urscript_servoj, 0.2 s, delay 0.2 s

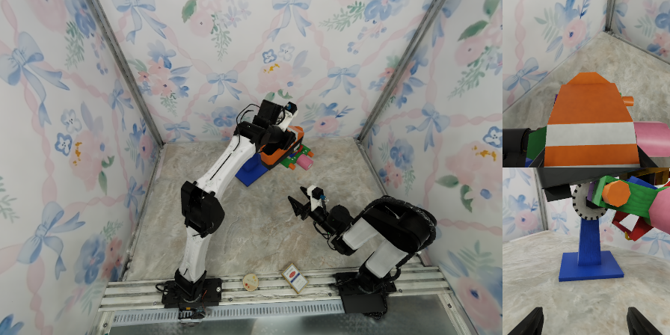R joints 35 98 10 88 -1 0, 300 -93 145, 81 59 -1, 59 -81 -1, 66. L joints -35 119 128 -44 11 7, 455 -52 318, 54 -62 -57, -75 -66 1, 58. Camera -123 113 859, 62 -3 -78, -5 -100 1
servoj([0.6064, 1.7083, 0.1726, 1.5310, -0.0185, 0.0010]) # right
rq_move(74) # right
servoj([-0.6137, 2.0784, 2.2273, -0.7671, 0.1873, 0.1182]) # left
rq_move(97) # left

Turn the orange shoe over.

servoj([0.6024, 1.7056, 0.1729, 1.5426, -0.0271, -0.0014]) # right
rq_move(75) # right
servoj([-0.6112, 2.0538, 2.0788, -0.7302, 0.1688, 0.1438]) # left
rq_move(208) # left
